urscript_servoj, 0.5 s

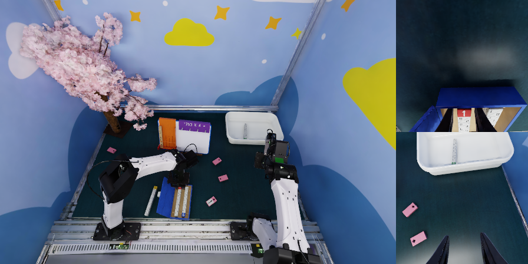R joints -10 54 55 -49 1 0, 265 -357 213, 65 -13 -75, -20 -98 -1, 36. L joints -50 113 77 -59 7 -45, 201 36 28, -13 -1 -99, -8 -100 2, 26. Camera -135 -51 894, 63 -1 -78, 0 -100 1
servoj([-0.1761, 0.9491, 0.9549, -0.8594, 0.0118, 0.0084]) # right
rq_move(158) # right
servoj([-0.8781, 1.9686, 1.3469, -1.0294, 0.1165, -0.7926]) # left
rq_move(187) # left

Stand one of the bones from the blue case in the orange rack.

servoj([-0.8781, 1.9769, 1.3469, -1.0273, 0.1176, -0.7927]) # left
